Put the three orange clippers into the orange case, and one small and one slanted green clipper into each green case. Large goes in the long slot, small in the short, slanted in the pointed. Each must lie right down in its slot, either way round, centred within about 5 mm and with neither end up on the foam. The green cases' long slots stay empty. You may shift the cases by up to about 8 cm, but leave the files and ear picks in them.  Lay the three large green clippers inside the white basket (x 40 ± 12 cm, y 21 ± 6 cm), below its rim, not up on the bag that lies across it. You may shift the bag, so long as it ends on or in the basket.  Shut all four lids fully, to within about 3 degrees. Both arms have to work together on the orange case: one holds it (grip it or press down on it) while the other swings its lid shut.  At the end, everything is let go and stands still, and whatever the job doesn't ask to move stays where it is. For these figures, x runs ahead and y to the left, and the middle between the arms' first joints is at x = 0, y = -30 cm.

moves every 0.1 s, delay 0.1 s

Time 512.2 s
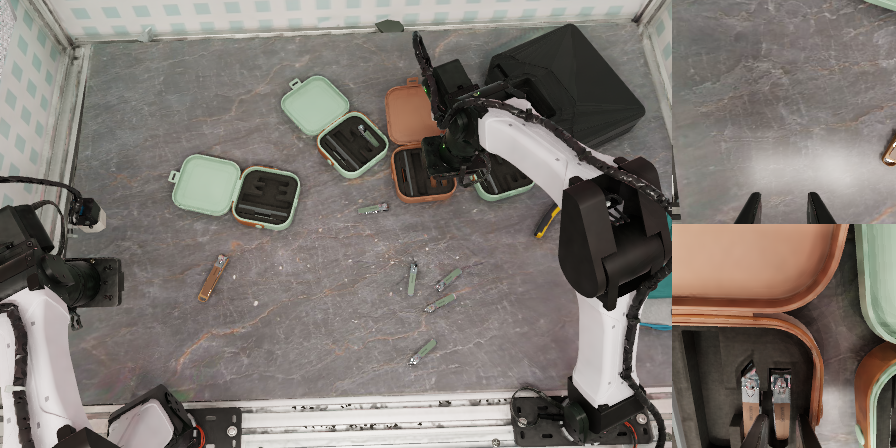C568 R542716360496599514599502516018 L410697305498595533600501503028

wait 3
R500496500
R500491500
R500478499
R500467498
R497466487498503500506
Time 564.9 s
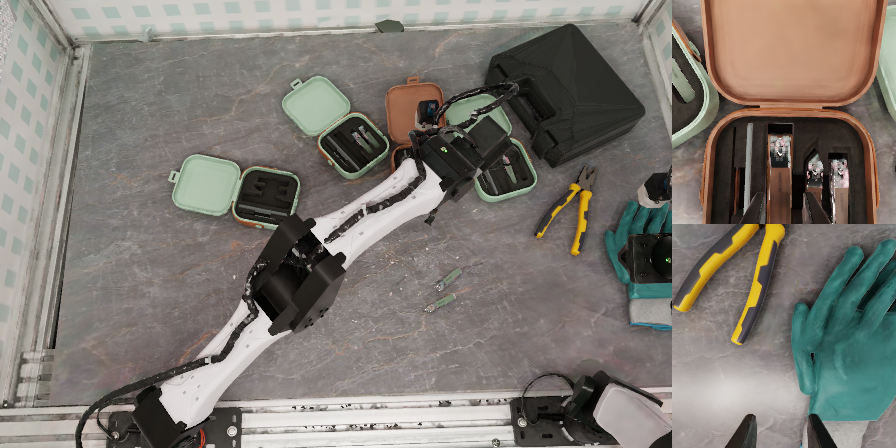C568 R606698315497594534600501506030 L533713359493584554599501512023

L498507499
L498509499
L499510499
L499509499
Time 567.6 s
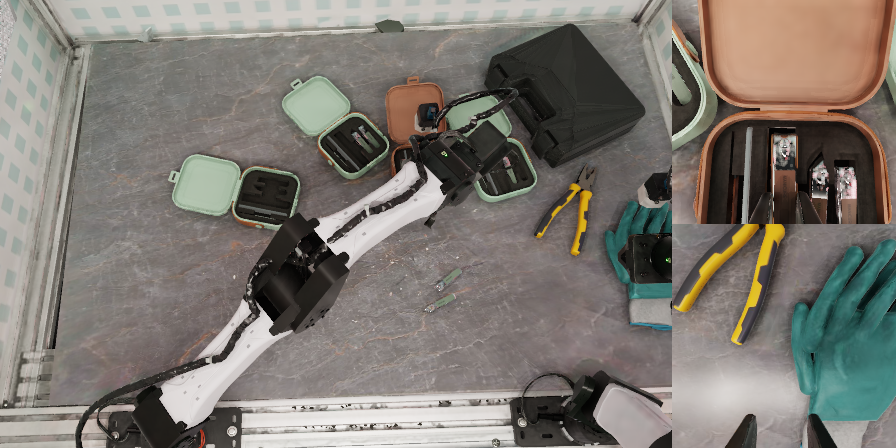C568 R606698315497594534600501506030 L532715360491582556599502512015

L500498499
L500498499
L500498499
L500498499
L500498499
L500498499
L500498499
L501498500
L501498500
L501498500
L501498500
L501498500
L501498500
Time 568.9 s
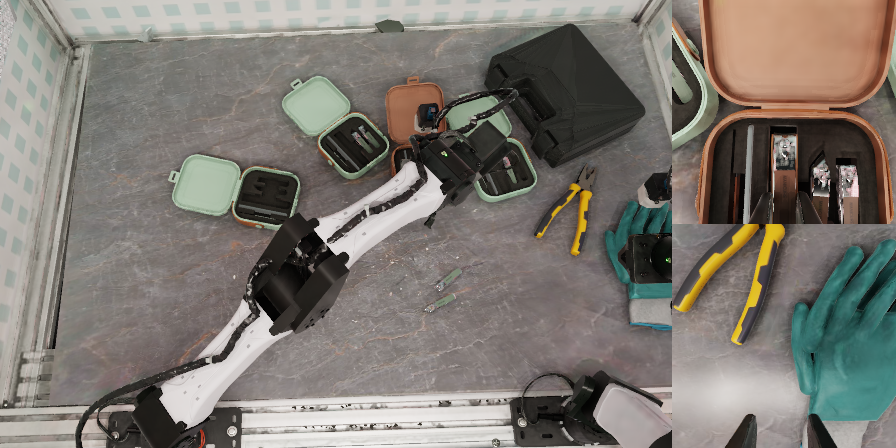C568 R606698315497594534600501506030 L532715359491583556599503512015

L500498500
L500498501
L500498502
L499497503502499501500
L499497504
L499497505503499501500
L500498505503499500500
L500499505503499501500
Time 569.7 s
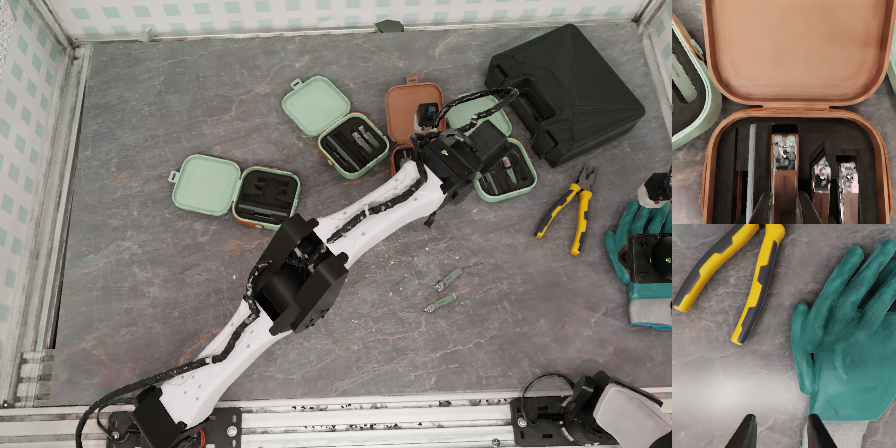C568 R606698315497594534600501506030 L532715359491583555599503512015

L500499505503499501514
L500499505503499500507
L500500505503499500500
L500502504
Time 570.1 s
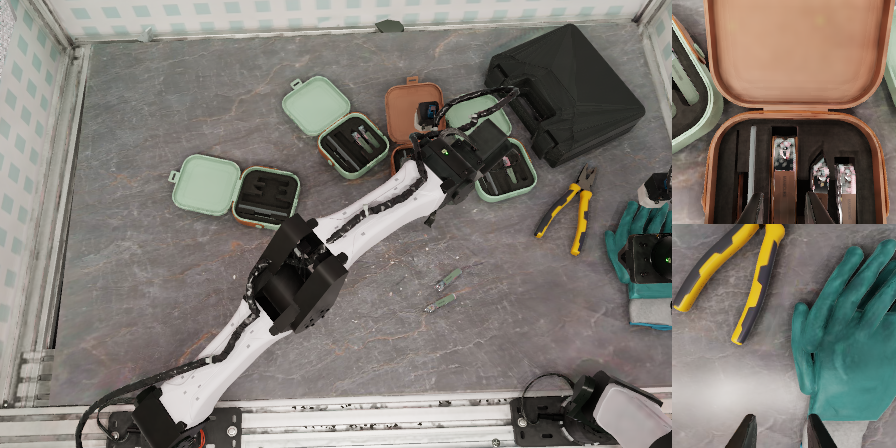C568 R606698315497594534600501506030 L532714359490582556599503512024

L500503503
L500503502
L499504501
L499504499
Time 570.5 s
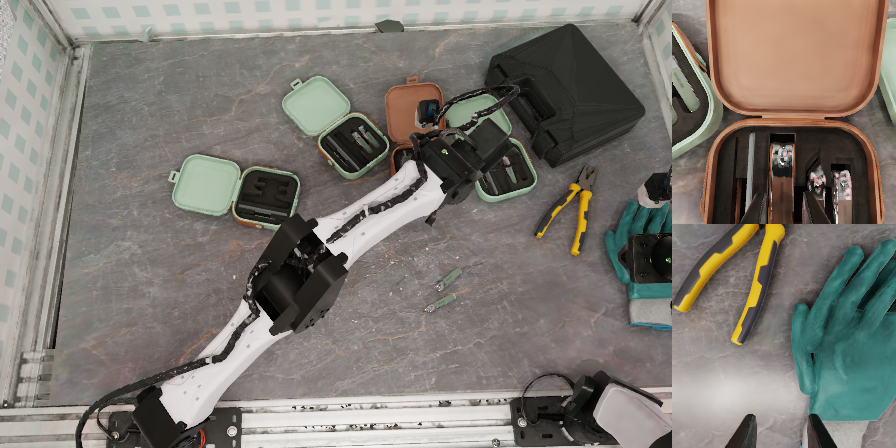C568 R606698315497594534600501506030 L532713360490581558599502513022

L499505499
L499504499
hold
hold
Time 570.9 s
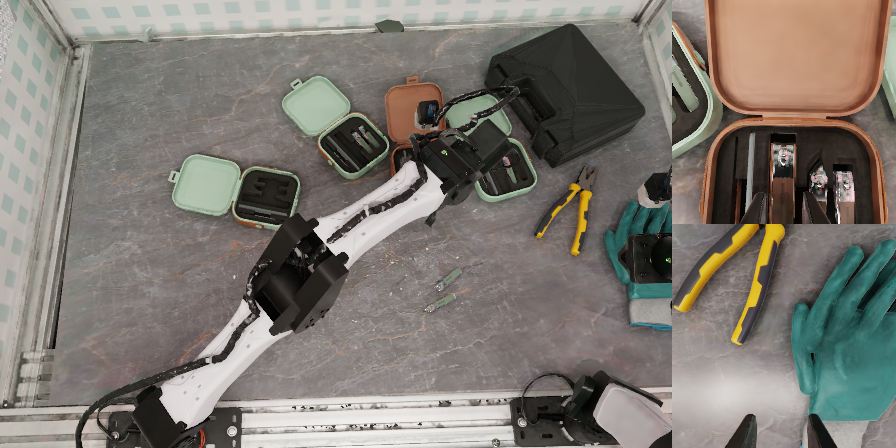C568 R606698315497594534600501506030 L532714360490581558599503513022

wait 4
L499497499
L499492500
L499479499
L499466499
L500465493498506501504
L498477485495511504500
L495494470491517507506
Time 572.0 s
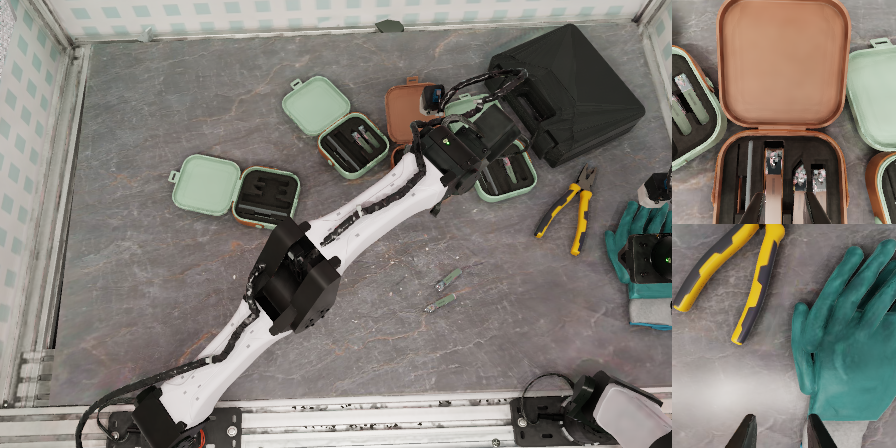C568 R606698315497594534600501506030 L533705361492580559599501511024

L499490461491522505500
L505480456492525501506
L516473456495526497500
L519475455495527495500
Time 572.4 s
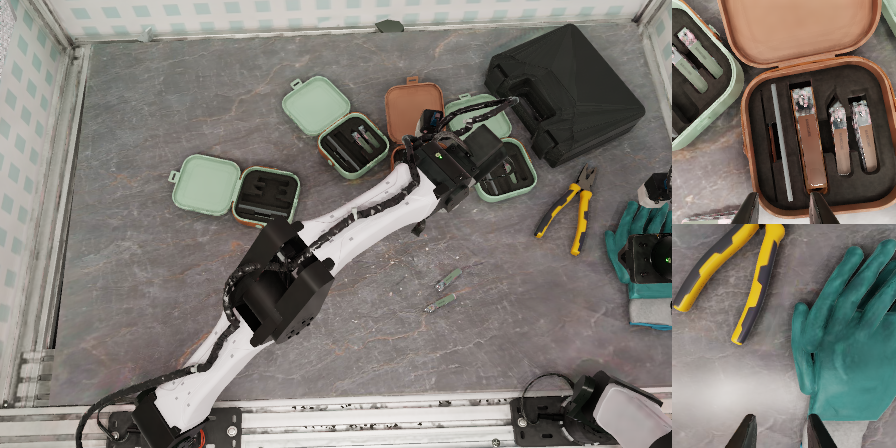C568 R606698315497594534600501506030 L527709351491586550599514495031

L517482454493527497500
L514486454492527498500
L513487454492526498500
L512487452492526498500
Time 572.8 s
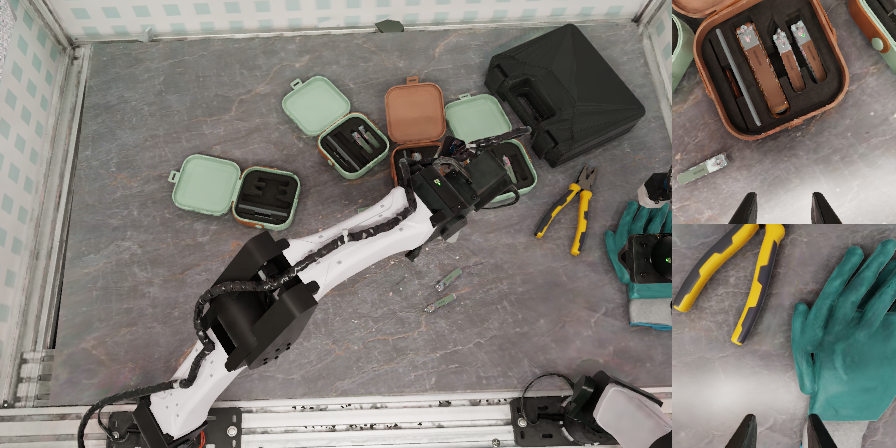C568 R606698315497594534600501506030 L530706335503590543593513466032

L512485451492527498500
L512484451492527498500
L510485450491527499500
L509489450491526499500
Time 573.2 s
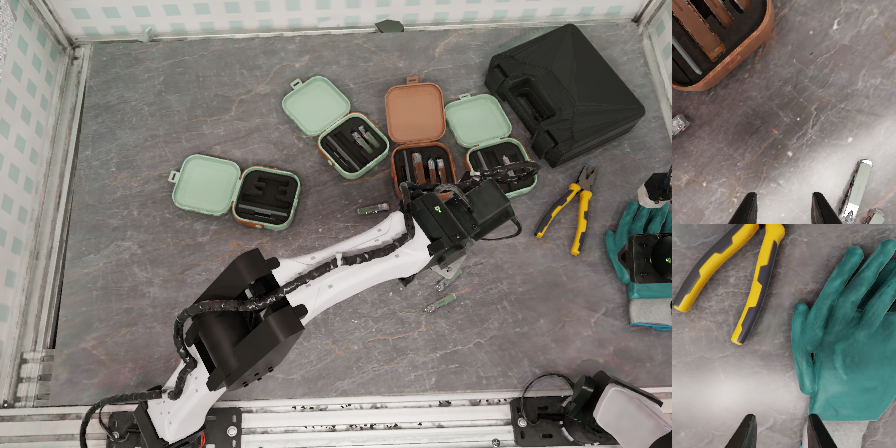C568 R606698315497594534600501506030 L532706323509594534583512446032

L506493448490526500500
L503494462492519500500
L503499465492519500500
L503503467492519500500
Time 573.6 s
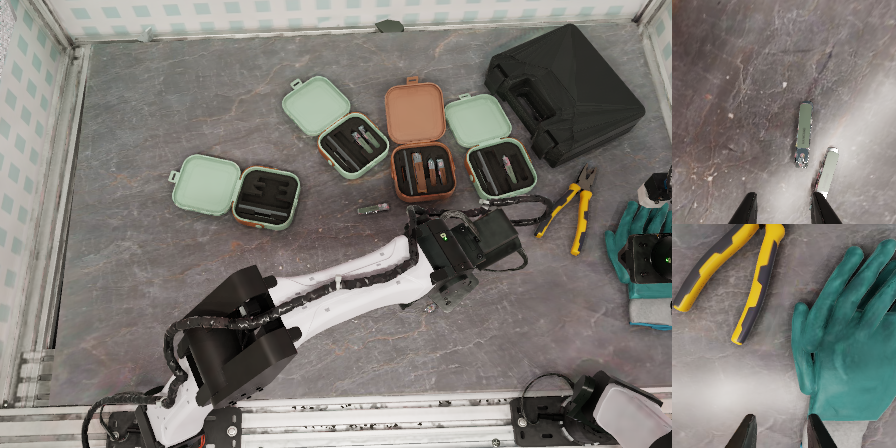C568 R606698315497594534600501506030 L535706309514596523566508425032

L502502471493516499500
L504503477494514498500
L507503482495511496500
L507504486496509496500
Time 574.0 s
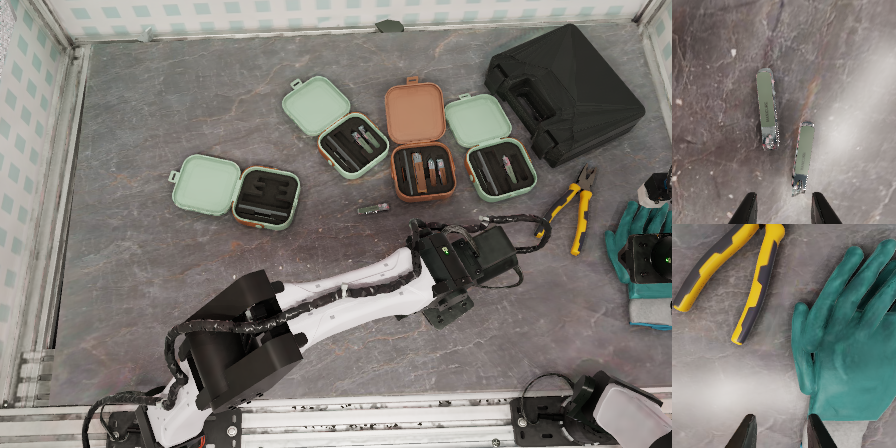C568 R606698315497594534600501506030 L533711303513598515556506417032

L507500490497507496500
L508500492497505496500
L508502493498503496500
L506504494498502497500
